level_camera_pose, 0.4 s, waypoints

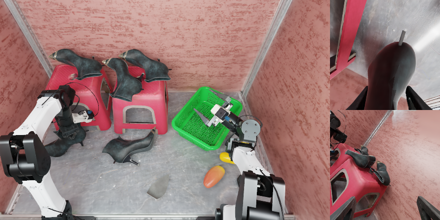R 153 538 481, -77 -25 59, 59 -62 51, 86. L -430 753 477, -21 98 2, 57 14 -81, 54. Camera 891, 1 78 63, 100 -1 0
R538634370423475559559438551086 L392688369479598502557514419054

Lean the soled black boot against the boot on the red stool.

R538634370423476559559437551087 L394652366479593531568536436012
